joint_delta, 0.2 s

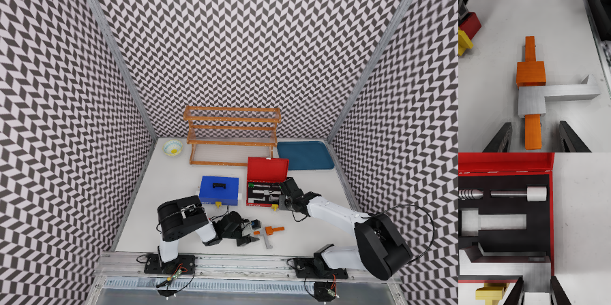R joints 29 77 36 -25 14 28, 266 -207 52, 45 -2 -89, -4 -100 1, 26. L joints -63 107 23 49 15 11, 130 -54 13, 11 -83 -54, -99 -14 0, 49. Camera -139 46 908, 64 3 -77, 3 -100 -1

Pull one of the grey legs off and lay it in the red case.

R500502501502496496488 L469478556400445499505
